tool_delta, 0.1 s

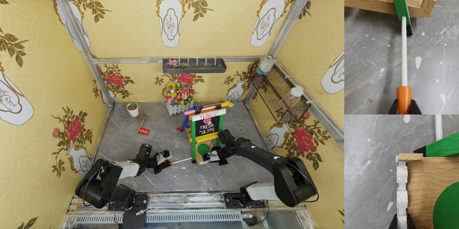R 213 824 341, -48 88 1, -24 -14 96, 10. L -32 841 331, 82 55 17, 25 -7 -96, 16. Camera 889, -1 76 65, 100 1 0

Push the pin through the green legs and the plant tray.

R500500500500500500498 L507499507501500500484
